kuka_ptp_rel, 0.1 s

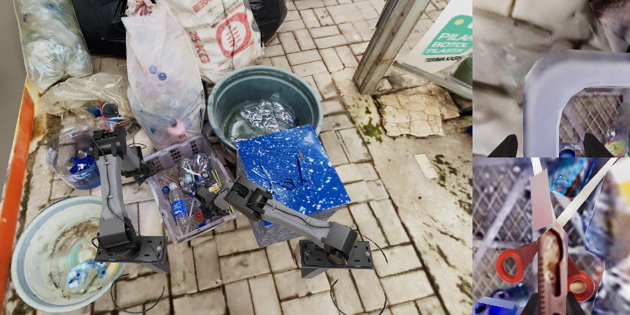R joints 60 194 128 -5 0 30, 252 127 -368, 17 28 -95, 50 -85 -16, 23. L joints 16 174 83 26 1 -16, 419 428 -310, 40 9 -91, 49 -86 13, 59. Camera -167 -28 908, 48 3 -88, 3 -100 -2

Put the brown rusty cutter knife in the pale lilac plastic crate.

R: PTP_REL {A1 0.00, A2 0.60, A3 0.73, A4 -0.14, A5 -0.01, A6 0.00}
R: GRIP(0.0)
L: GRIP(60.4)
